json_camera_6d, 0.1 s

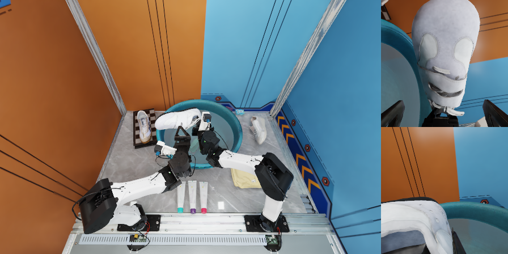R 50 -45 822, -11 -82 57, 98 0 19, 20. L -53 35 732, -15 -79 59, 18 -61 -77, 95. Camera 882, 0 -64 -77
{"right": {"position": [0.050, -0.045, 0.822], "rotation": [0.158, -0.576, -0.802, 0.981, 0.002, 0.192], "gripper": 0.020}, "left": {"position": [-0.053, 0.035, 0.732], "rotation": [-0.972, 0.011, -0.235, 0.179, -0.612, -0.770], "gripper": 0.095}}

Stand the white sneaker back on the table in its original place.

{"right": {"position": [0.050, -0.045, 0.822], "rotation": [0.158, -0.576, -0.802, 0.981, 0.001, 0.192], "gripper": 0.000}, "left": {"position": [-0.049, 0.037, 0.734], "rotation": [-0.974, -0.008, -0.229, 0.186, -0.611, -0.770], "gripper": 0.096}}
